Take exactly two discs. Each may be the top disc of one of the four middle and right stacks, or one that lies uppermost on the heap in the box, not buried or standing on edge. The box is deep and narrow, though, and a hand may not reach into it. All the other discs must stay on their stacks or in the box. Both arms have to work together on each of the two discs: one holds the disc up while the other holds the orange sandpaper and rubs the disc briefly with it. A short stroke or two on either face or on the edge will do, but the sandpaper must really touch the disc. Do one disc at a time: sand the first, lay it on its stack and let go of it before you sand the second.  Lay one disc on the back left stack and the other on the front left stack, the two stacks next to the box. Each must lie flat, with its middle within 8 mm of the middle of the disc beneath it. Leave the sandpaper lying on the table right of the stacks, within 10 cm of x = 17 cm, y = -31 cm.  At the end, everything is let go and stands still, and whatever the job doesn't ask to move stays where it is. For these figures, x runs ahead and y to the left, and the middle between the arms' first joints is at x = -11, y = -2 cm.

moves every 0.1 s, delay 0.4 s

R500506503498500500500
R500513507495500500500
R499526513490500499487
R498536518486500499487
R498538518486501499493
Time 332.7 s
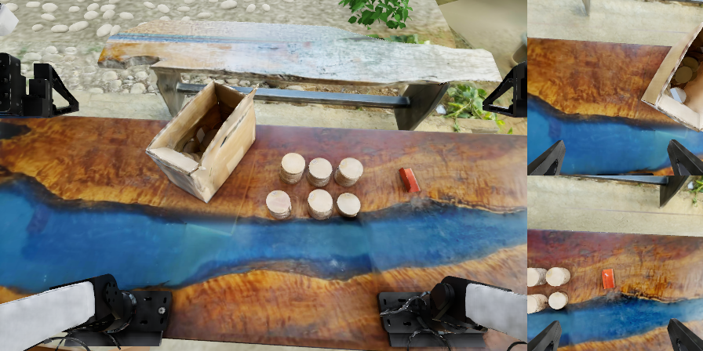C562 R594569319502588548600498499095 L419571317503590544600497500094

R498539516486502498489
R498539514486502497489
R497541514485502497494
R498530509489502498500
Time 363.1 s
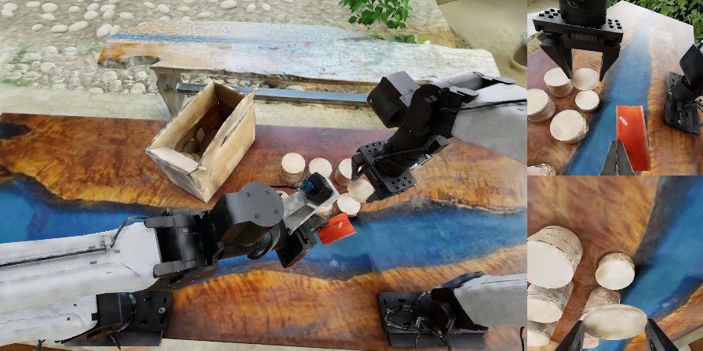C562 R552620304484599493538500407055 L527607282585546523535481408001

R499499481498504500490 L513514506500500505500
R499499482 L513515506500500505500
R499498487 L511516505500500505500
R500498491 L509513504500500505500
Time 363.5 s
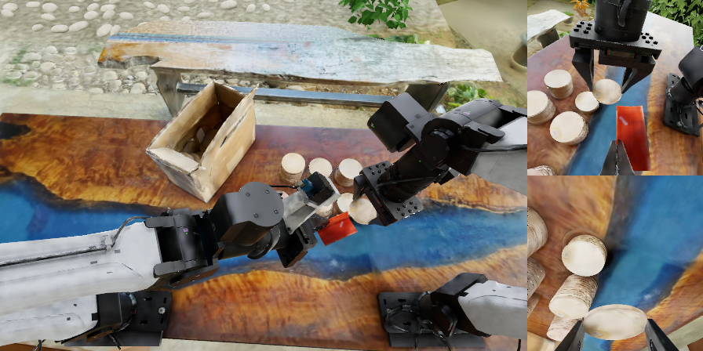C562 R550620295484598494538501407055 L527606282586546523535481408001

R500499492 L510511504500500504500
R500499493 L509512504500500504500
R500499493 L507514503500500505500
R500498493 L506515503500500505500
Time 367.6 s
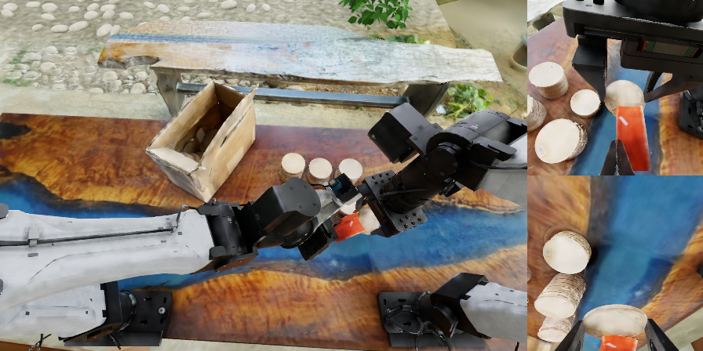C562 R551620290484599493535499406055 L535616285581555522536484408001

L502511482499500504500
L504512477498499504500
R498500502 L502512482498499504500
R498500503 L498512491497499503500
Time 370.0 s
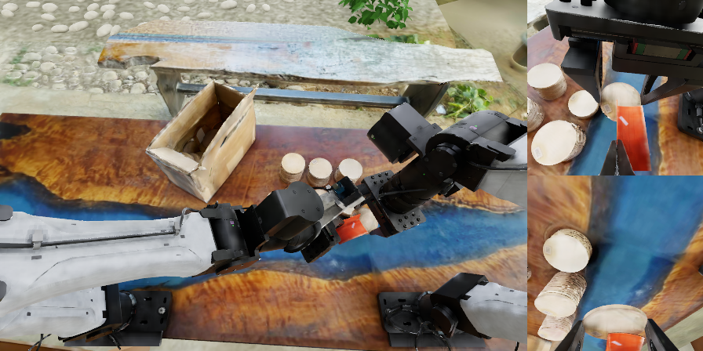C562 R550620290483598494535500406055 L536616284581555522536484408001

L473493466498510504499
L469501459497511505499
R496499505 L476516459497509505499
R491498510 L486527462497506504499
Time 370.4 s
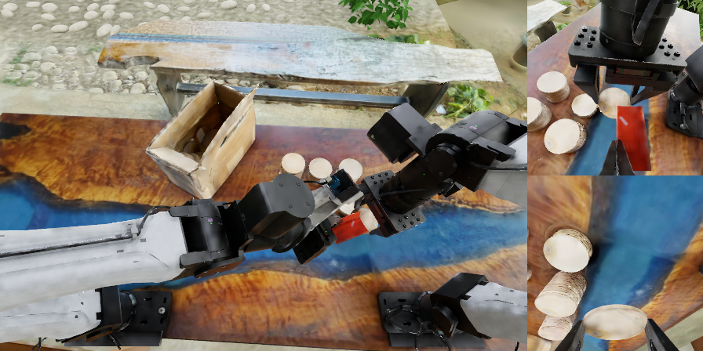C562 R550620290483598494535500406055 L532604282583551521533484407001

R482497522 L493527475498503504499
R475496532 L496516489
R473496534 L499504501
R472496535 L499502503
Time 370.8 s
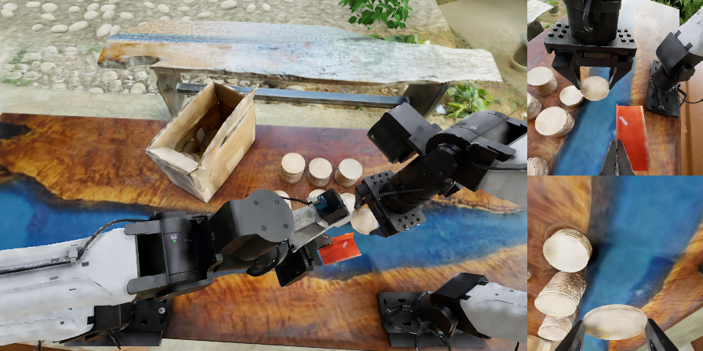C562 R550620291484598493535500406055 L526604271583554513525484405001

R471496535 L498503502
R469496537 L498503501
R478498525 L498504501
R479499524 L498504501
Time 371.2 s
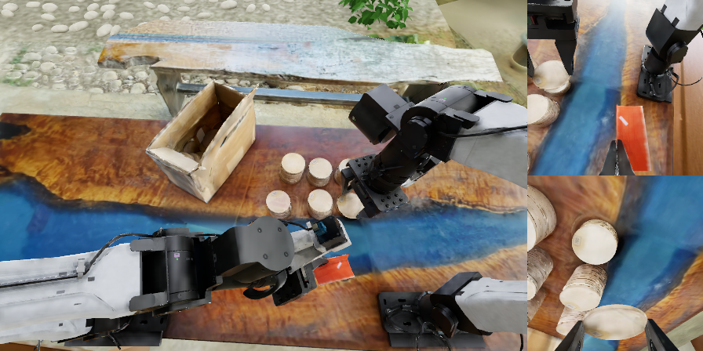C562 R543618300484598492535498406055 L525608266582556510523484404001

R478499525 L498504501
R472498533 L498504501
R479501523 L498504501
R481504519 L498503501
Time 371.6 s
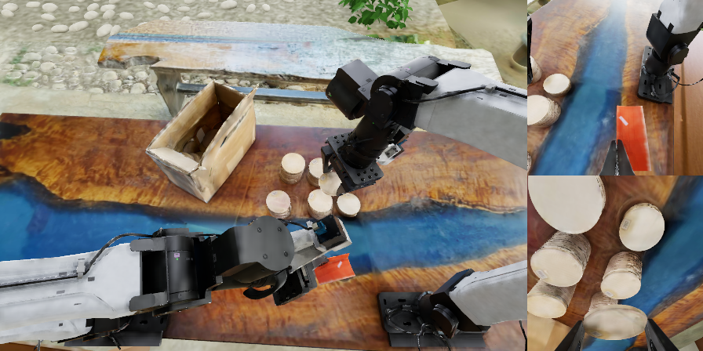C562 R535617310483598494535500406055 L525608266582556511523484404001

R482506517 L498502501
R479507521
R482508518
R487512510
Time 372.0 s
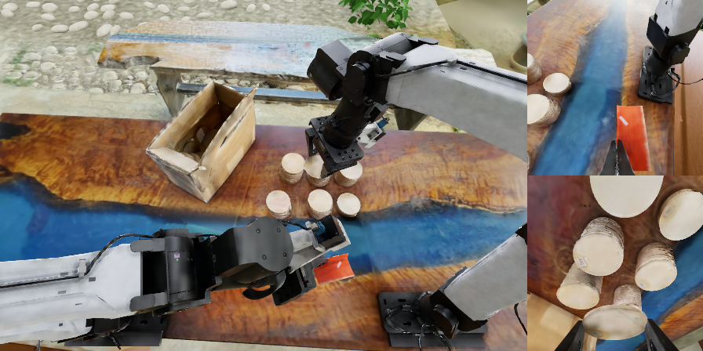C562 R528615319482598495535501406055 L524609266582556511524484404001

R490514505
R492516503
R492515504
R491515505
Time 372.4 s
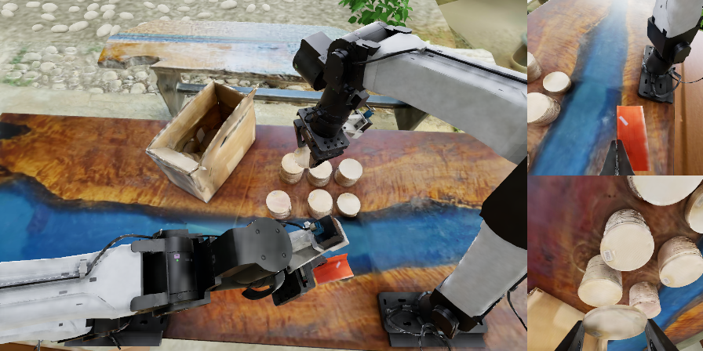C562 R523616326483598494535501406055 L524609266582556511524483404001

R491513505
R491514505
R492515505
R492515505
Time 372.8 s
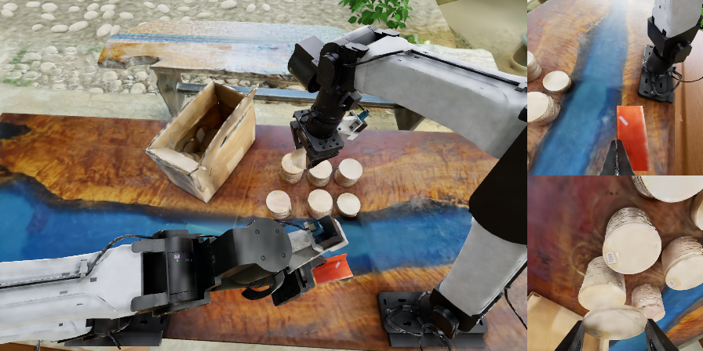C562 R522619326484598493535499406055 L524610266582556511524483404001

R493513503
R494511502
R495510501
R496510501
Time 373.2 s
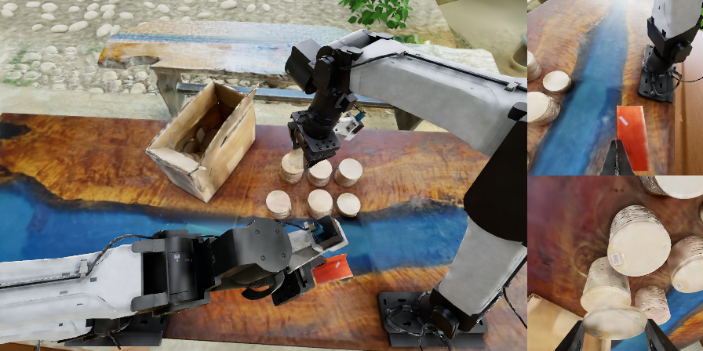C562 R521621327483598493535499406055 L524610266582556511524483404001

R496510501
R496510501
R496510501
R496510501
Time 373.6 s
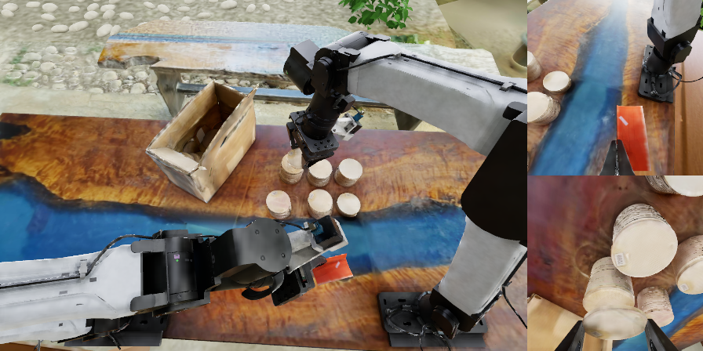C562 R520621328483598494535500406055 L524609266582556511524483404001

R497509501
R498505500
hold
hold
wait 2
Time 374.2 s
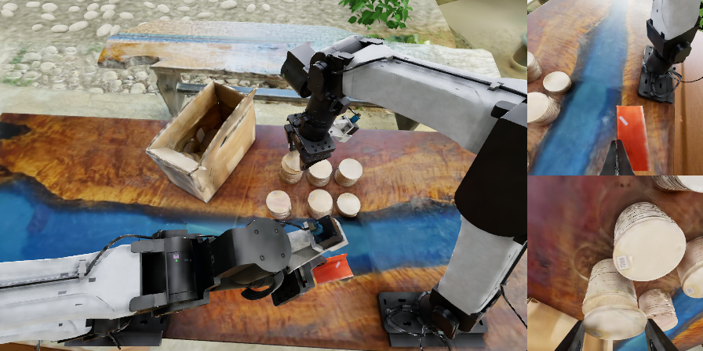C562 R519623328484598493535499406055 L524609266582556511524483404001

R499503500
R498504500
R497505501
R497507501
R498507501
R498505501
R499504500
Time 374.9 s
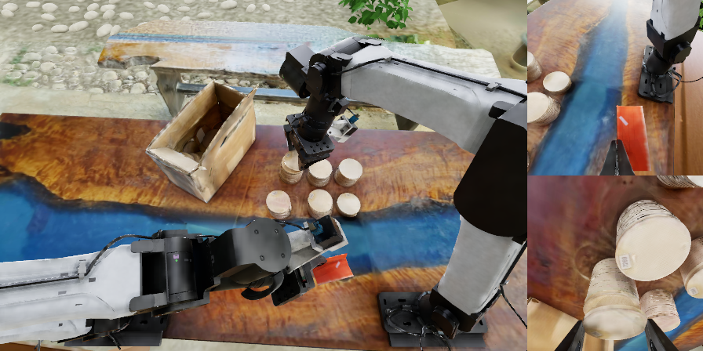C562 R519624328483598493535499406055 L524609266582556511524483404001

R499504500
R499504500
R500503500
R500503500
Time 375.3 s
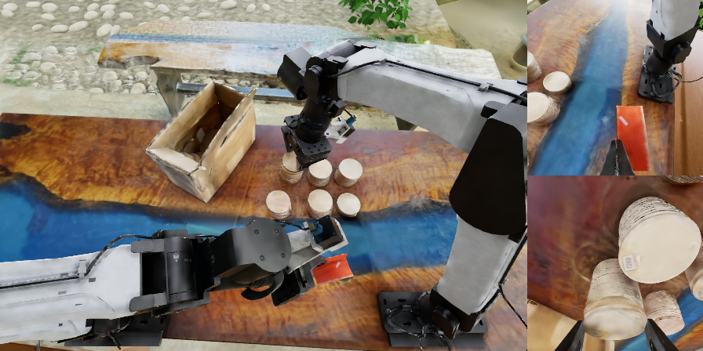C562 R518625328483598493535499406055 L524609266582556511524483404001

hold
hold
hold
hold
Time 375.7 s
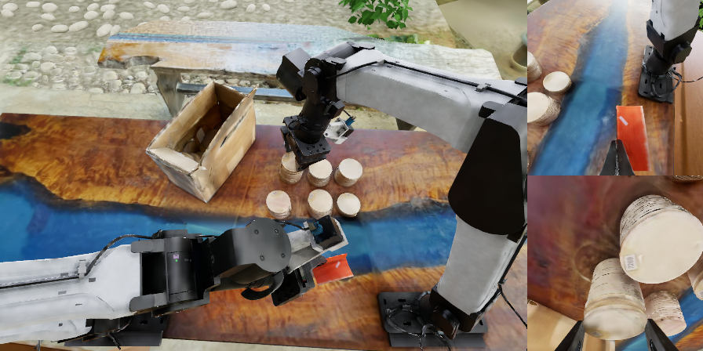C562 R518626328483598493535499406055 L524609266582556511524483404001

hold
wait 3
R500498501501500500519
R499496502502500500519
R500496502502500500513
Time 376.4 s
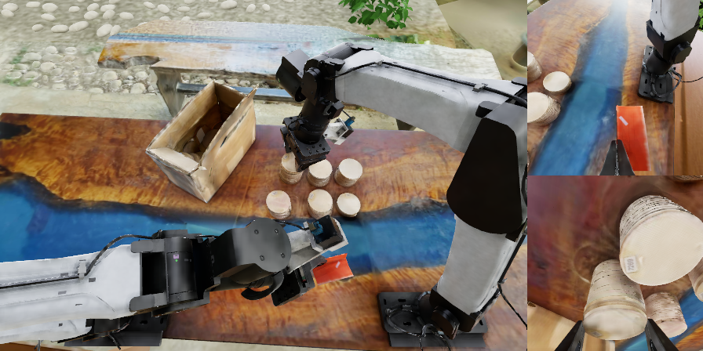C562 R518626328484598493535499406055 L524609266582556511524483404001

R500496502
R501496502
R501496502
R502492502
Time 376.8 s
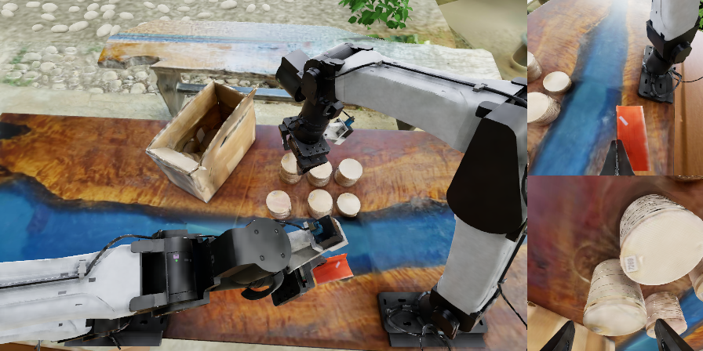C562 R517626328483598493535499406072 L524609266582556511524483404001

R502488502
R505476502501500500500
R507464503
R515467490
R523477475500499499500
R529485465
R527487466
R525490467503500501500
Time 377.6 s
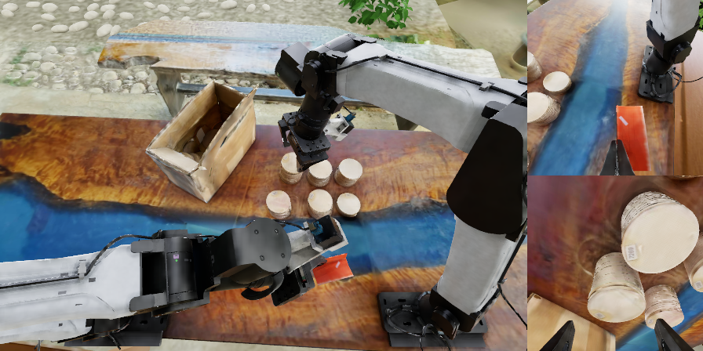C562 R517622329483598494535500406072 L524609266582556511524483404001

R524494468504500502500
R521498472505500502500
R516500478505500503500
R512502483505500503500
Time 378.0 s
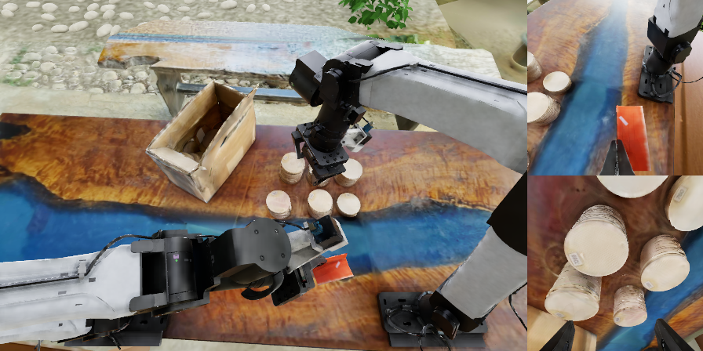C562 R525620317486598490535495406072 L524609266582556511524483404001

R508501488505500503500
R502502496505500502500
R498503503505500502500
R496504507504500502500
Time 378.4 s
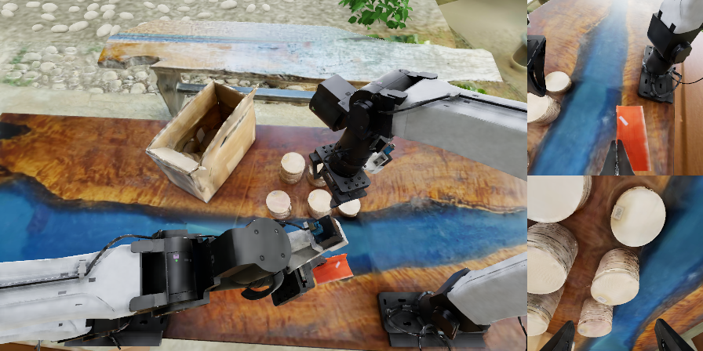C562 R533622306486598489535495406072 L524609266582556511524483404001

R497504507504500502500
R498505506
R499505504
R499506504
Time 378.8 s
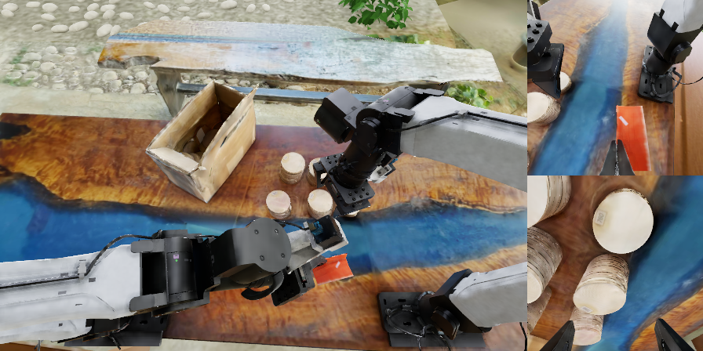C562 R534625303485598491535496407072 L524609266582556511524483404001

R499506504
R499505504
R499502503
R500500503
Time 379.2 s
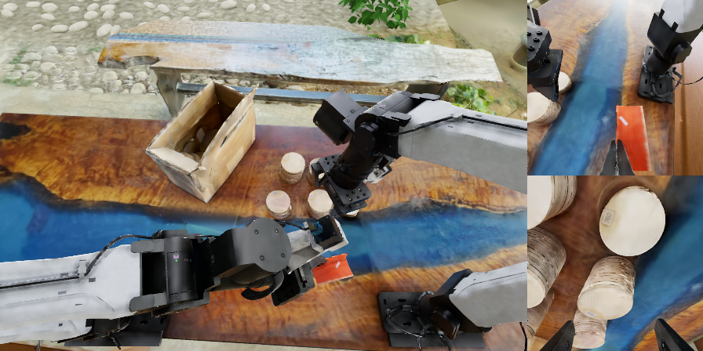C562 R533627304484598492535499406072 L524609266582556511524483404001

R500499502
hold
hold
hold
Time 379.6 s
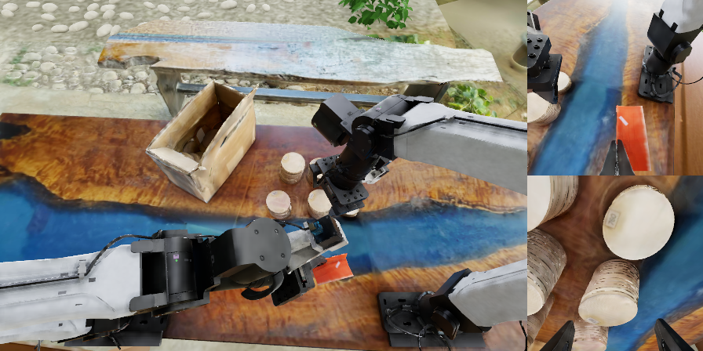C562 R533629305484598493535499406072 L524609266582556511524483404001

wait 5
R500502501
R499504502
R498506502
R498507502
R498508502
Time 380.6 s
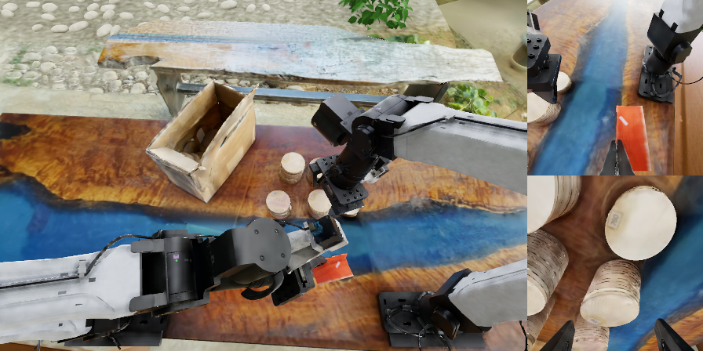C562 R533629305484598493535500406072 L524609266582556511524483404001

R499507501
R499506501
R499505501
R499504500
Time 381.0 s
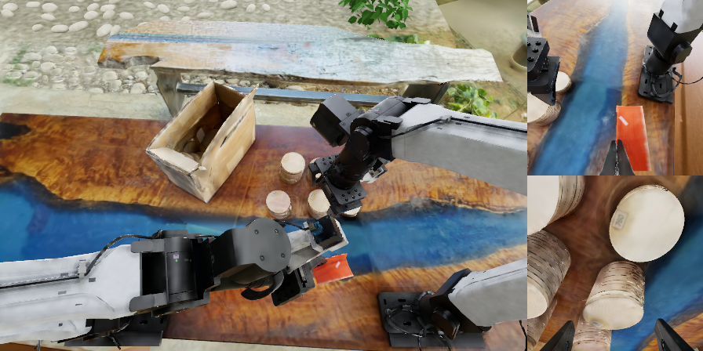C562 R532630306483598494535500406072 L524609266582556511524483404001

R500503500
R500502499
R501502499
R501502499
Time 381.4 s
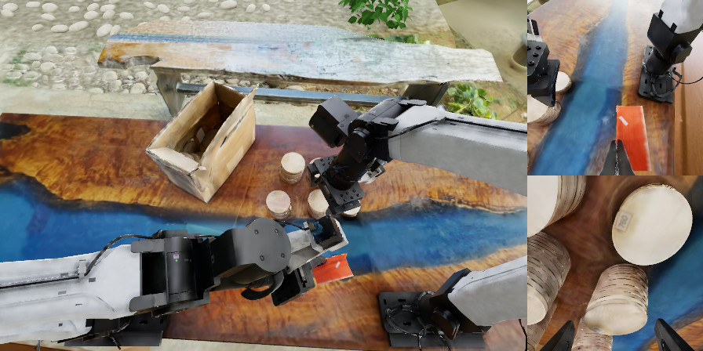C562 R532631306483598494535500406072 L524609266582556511524483404001

R501502499
hold
hold
hold
hold
R500501500
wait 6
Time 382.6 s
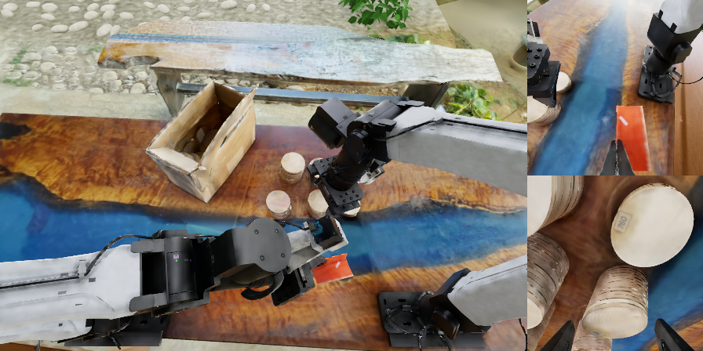C562 R532632306484598494535500406072 L524609266582556511524483404001

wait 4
R500500501
R500500501
R500500501
R499500501
hold
R499498502500500500474
R498497502501500501474
R498496502501500501485
R498496502501500501492
R498496502501500501492
R498496502501500501492
R498492502
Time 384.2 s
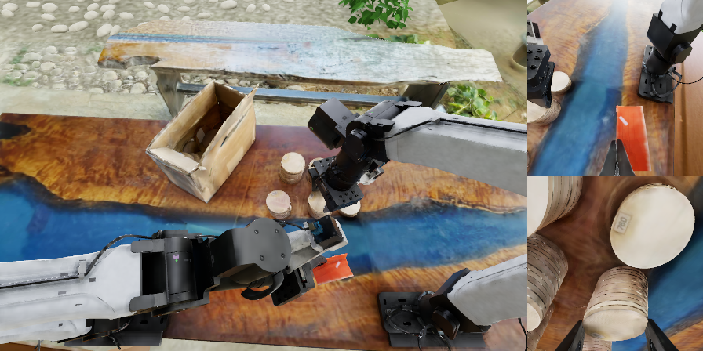C562 R532632306484598493535499406054 L524609266582556511524483404001

R499487502
R500474500
R502463498500500500490
R514464487 L502499504
R525470476 L503498508500498499500
R532480469 L504497510
R537490466497500498490 L507495521500495499500
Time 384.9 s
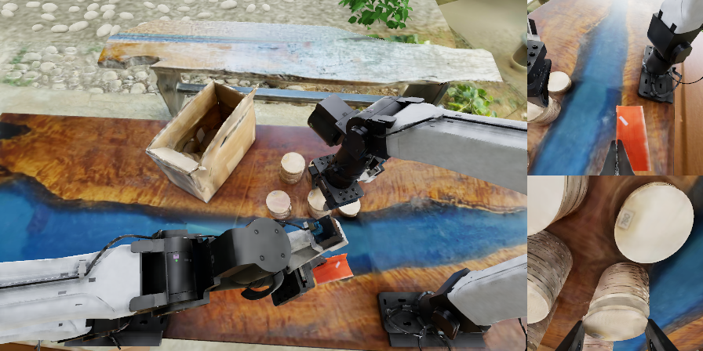C562 R531628307484598494535500406054 L524609266582556511524483404001

R538497466497499498490 L510493531501493498500
R536499468497499498490 L513491535501493498500
R528498474 L517494532501494497500
R520498481 L518498526502496497500
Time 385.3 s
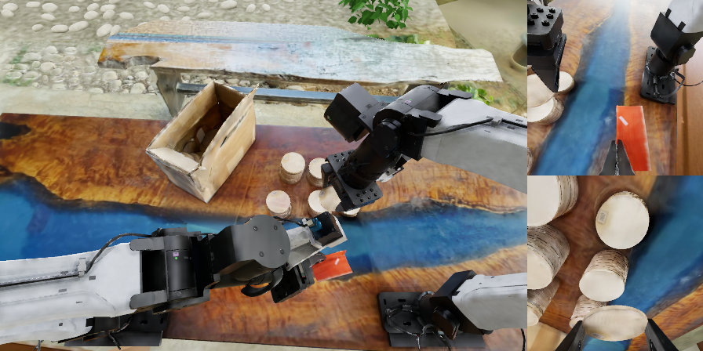C562 R537620301482598496534502406054 L524609268582556512526483405001

R514499485 L518501522502497497500
R511500488 L515500517502498498500
R508500491 L515499512502499497500
R506500494 L515499508502500497500
